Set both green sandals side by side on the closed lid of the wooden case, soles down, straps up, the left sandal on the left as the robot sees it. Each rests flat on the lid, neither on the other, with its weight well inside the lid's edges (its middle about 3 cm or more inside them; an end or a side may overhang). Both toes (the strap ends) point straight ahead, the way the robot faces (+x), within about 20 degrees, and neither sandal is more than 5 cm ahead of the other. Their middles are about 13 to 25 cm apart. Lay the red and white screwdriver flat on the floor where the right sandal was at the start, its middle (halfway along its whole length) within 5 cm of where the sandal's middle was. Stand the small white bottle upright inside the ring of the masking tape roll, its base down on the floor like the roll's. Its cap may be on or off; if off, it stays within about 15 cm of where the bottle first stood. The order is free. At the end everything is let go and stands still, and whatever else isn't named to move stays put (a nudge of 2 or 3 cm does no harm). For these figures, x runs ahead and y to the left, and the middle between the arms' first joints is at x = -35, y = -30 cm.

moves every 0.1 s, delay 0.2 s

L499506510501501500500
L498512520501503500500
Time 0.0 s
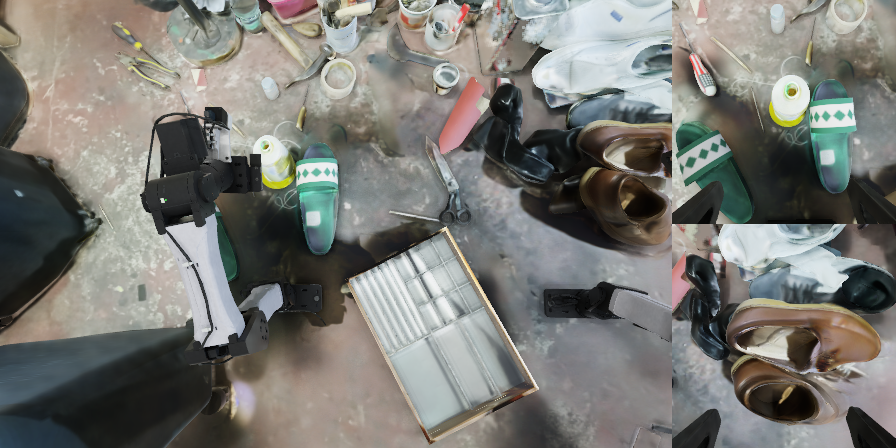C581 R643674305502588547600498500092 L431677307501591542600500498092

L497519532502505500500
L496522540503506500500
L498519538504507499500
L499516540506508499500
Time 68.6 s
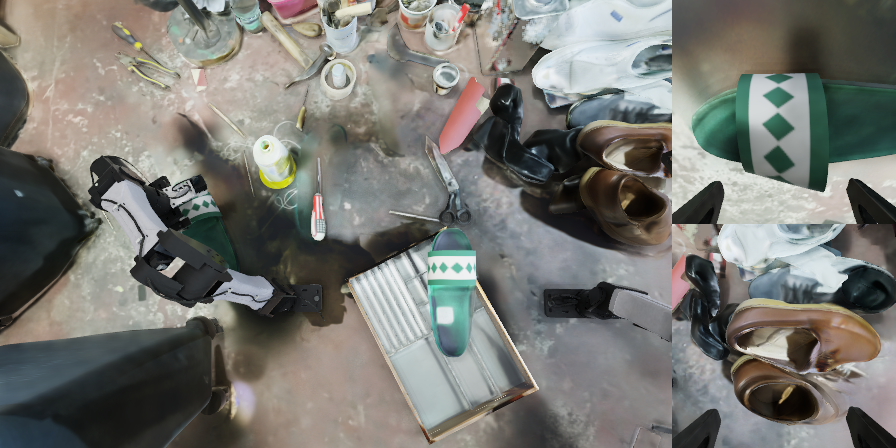C581 R643674305502588547600498500092 L377727292501600498552497415091

L496515505
L495515505
L496515505
L496515505
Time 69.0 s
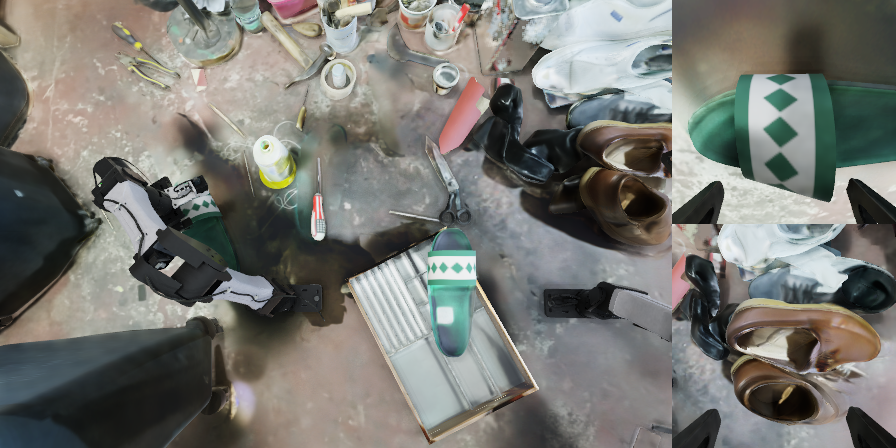C581 R643674305502588547600498500092 L377730292501600498552498415091

L496516506
L496516506
L497515506
L499514504
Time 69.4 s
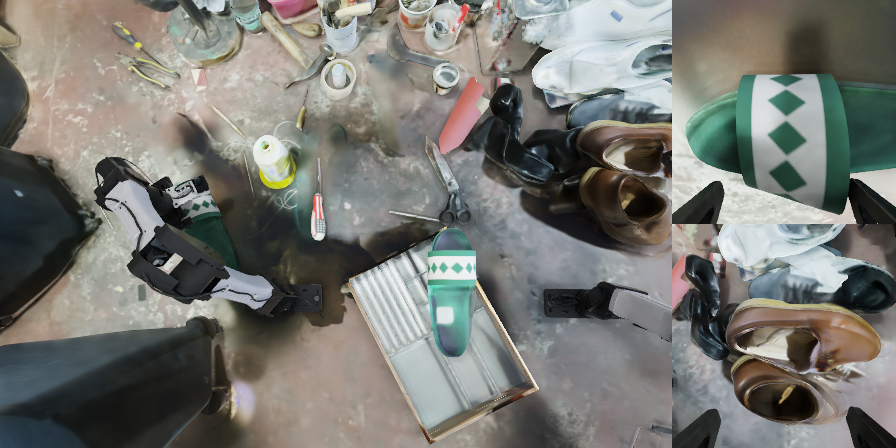C581 R643674305502588547600498500092 L376733293501600498552498415091

L500514503
L500515501
L500516501
L500516501
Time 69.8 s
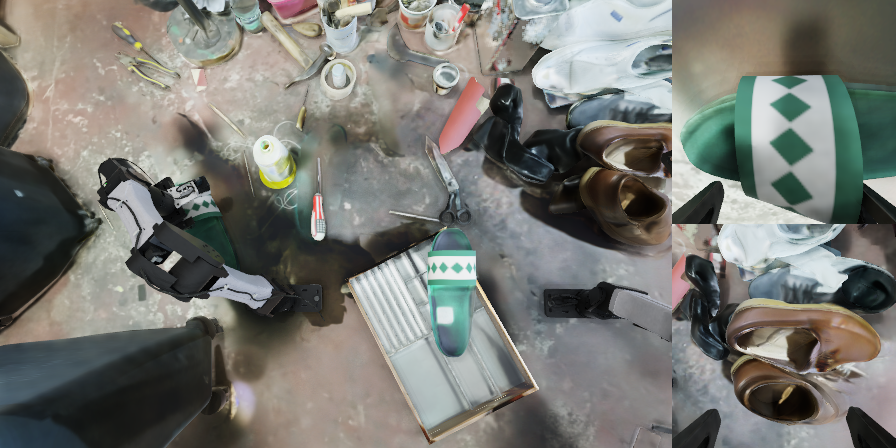C581 R643674305502588547600498500092 L376735294501600498552498415091

L500516501
L500515502
L499514502
L499511502
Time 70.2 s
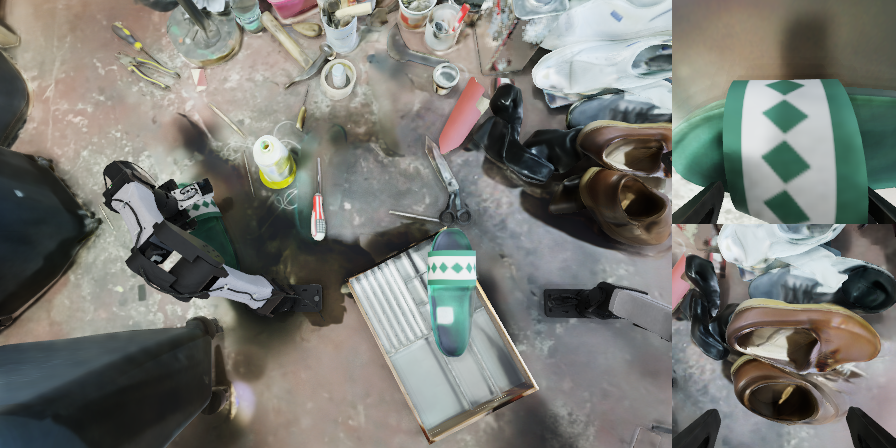C581 R643674305502588547600498500092 L376738293501600497552497415091

L499509502
L499508502
L499507502
L500507501
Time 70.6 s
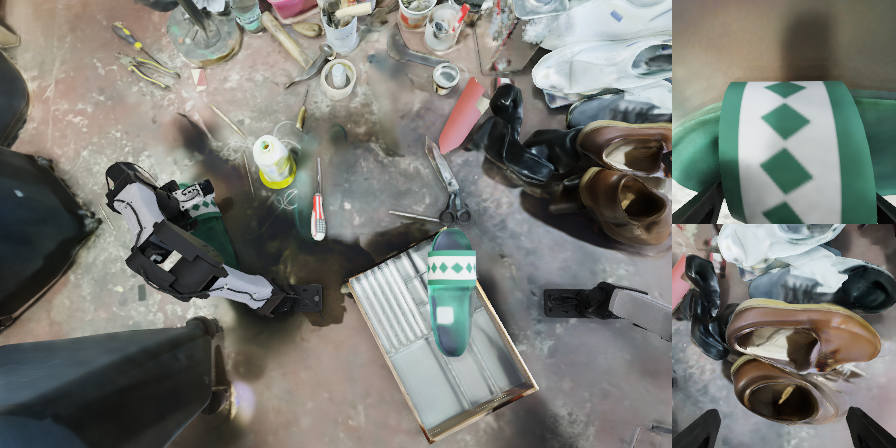C581 R643674305502588547600498500092 L376740293501600498552498415091

L500507501
L500506501
L499503502
L499501502
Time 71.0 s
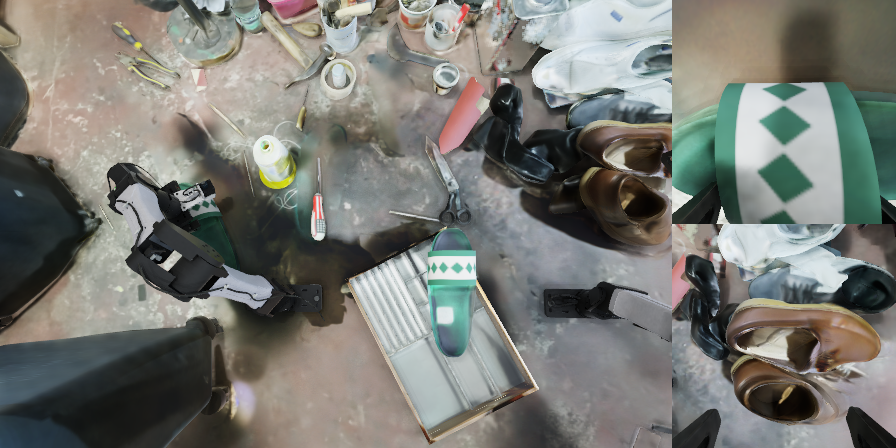C581 R643674305502588547600498500092 L377741293500600498552498415091

hold
hold
hold
hold
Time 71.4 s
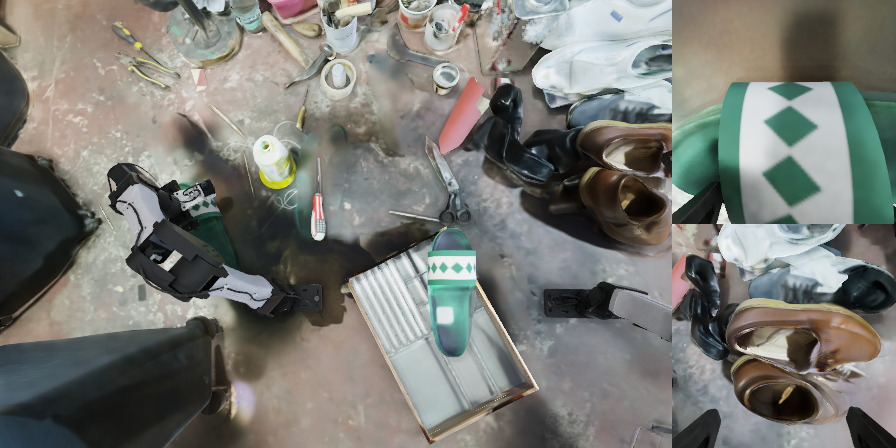C581 R643674305502588547600498500092 L376741293499600499552500415091

L501501499500500499474
L501501499500500499474
L500500500500500500485
L501500500500500500487
L501500500500500499488
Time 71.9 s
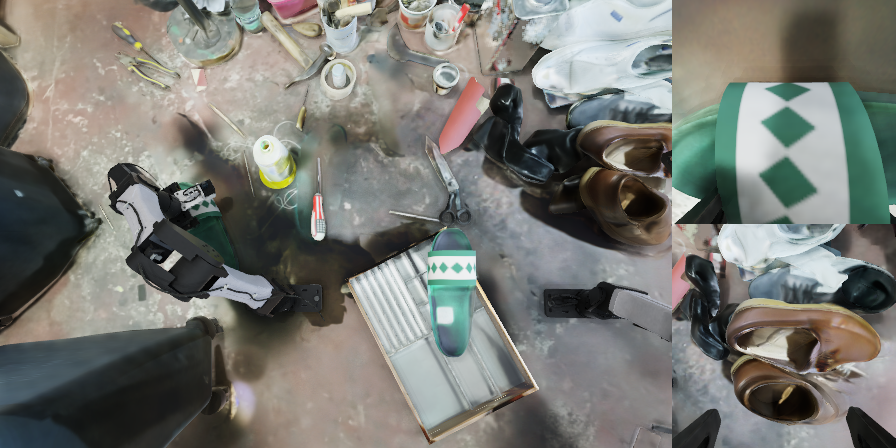C581 R643674305502588547600498500092 L376741293499600499552500415078

L500500500500500500488
L501489501
L502477502
L506460506501500500490
L510444511
L520432519503499500490
L532425523504498500490
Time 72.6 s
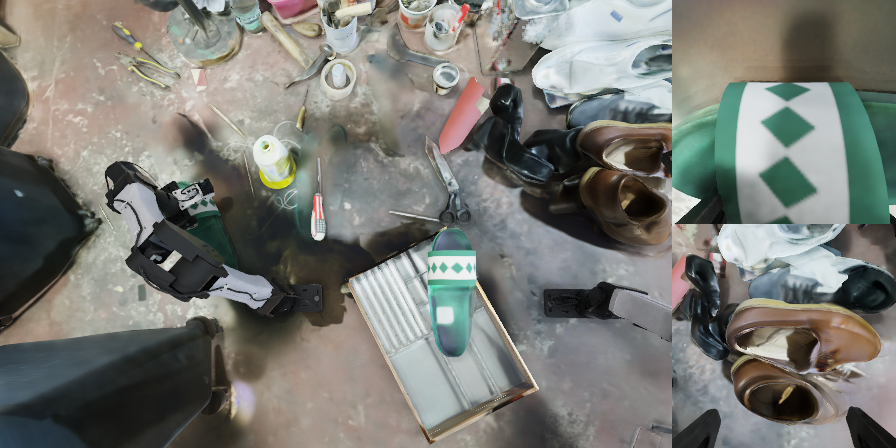C581 R643674305502588547600498500092 L376738294500600499552499414078

L543424522505496499490
L550426520505495499490
L557432516505494498490
L560436512505493498490
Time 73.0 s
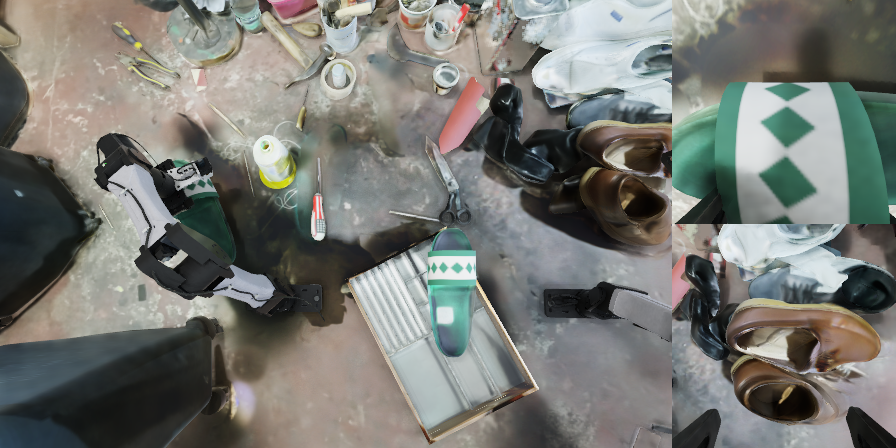C581 R643674305502588547600498500092 L381724303499600503549503413078

L557445506505493499490
L552451501505493499490
L547457497505494500490
L532464496504494500490
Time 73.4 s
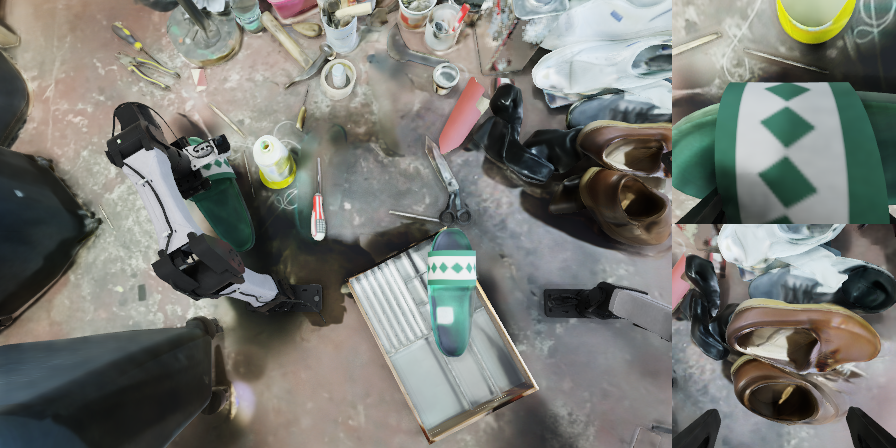C581 R643674305502588547600498500092 L399708312500600507548506413078

L533466494505495501490
L536467493505496501490
L544465492506497501490
L535469491505497501490
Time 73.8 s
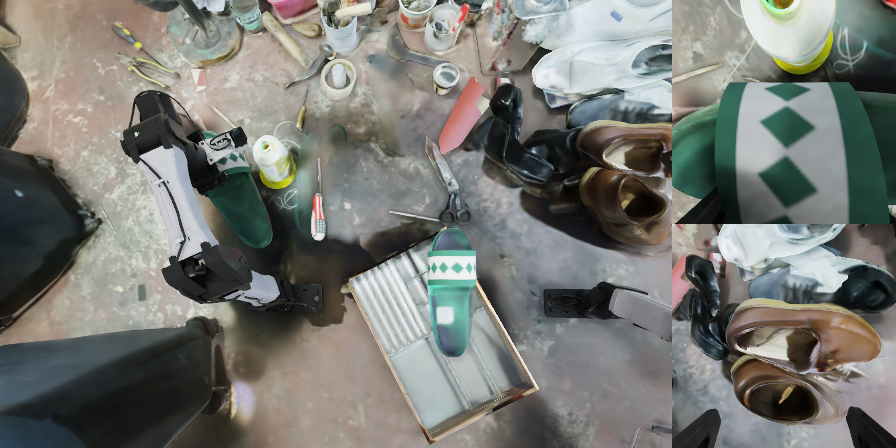C581 R643674305502588547600498500092 L411702313501600508549507413078

L533473486504497501490
L534477484503497501490
L540477482504499501490
L532480482503499501490
